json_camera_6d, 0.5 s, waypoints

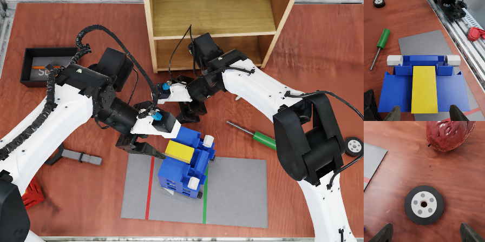R -30 -29 889, -69 43 59, -26 -90 35, 73. L -36 47 719, 73 49 49, -34 87 -36, 53. Camera 855, 0 -37 -93
{"right": {"position": [-0.030, -0.029, 0.889], "rotation": [-0.679, -0.087, -0.729, -0.263, -0.898, 0.352], "gripper": 0.073}, "left": {"position": [-0.036, 0.047, 0.719], "rotation": [0.599, -0.098, -0.795, -0.339, 0.868, -0.363], "gripper": 0.053}}

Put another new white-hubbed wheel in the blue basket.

{"right": {"position": [-0.030, -0.027, 0.890], "rotation": [-0.683, -0.088, -0.725, -0.262, -0.897, 0.356], "gripper": 0.074}, "left": {"position": [-0.025, 0.055, 0.727], "rotation": [0.595, -0.098, -0.797, -0.344, 0.866, -0.363], "gripper": 0.052}}
